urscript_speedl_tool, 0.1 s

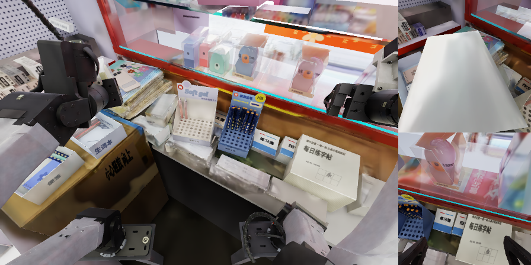R 346 245 299, 21 59 78, 97 0 -26, 93. L -258 276 386, -28 45 85, 95 -1 31, 57. Camera 454, 1 76 65, 100 -1 0

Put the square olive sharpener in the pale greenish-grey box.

speedl(in_tool([0.000, 0.000, 0.000, 0.00, 0.00, 0.00]), a=5) # right
rq_move(0) # right
speedl(in_tool([-0.021, -0.289, 0.037, 0.73, -0.08, -0.37]), a=5) # left
rq_move(113) # left
